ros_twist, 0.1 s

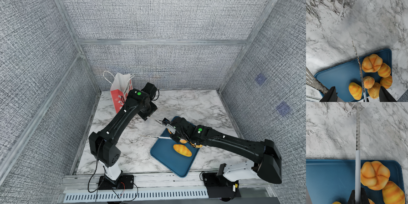R 249 -25 165, 55 34 -76, 75 -60 28, 6. L 319 108 241, 27 -18 -95, 63 -71 31, 56. Camera -116 104 881, 64 -2 -77, -3 -100 1

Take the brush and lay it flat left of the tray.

right_twist: {linear: {x: -0.034, y: 0.026, z: 0.000}, angular: {x: -0.03, y: -0.02, z: -0.01}}
right_gripper: {position: 0.000}
left_twist: {linear: {x: -0.008, y: -0.027, z: 0.009}, angular: {x: -0.07, y: 0.09, z: 0.03}}
left_gripper: {position: 0.055}
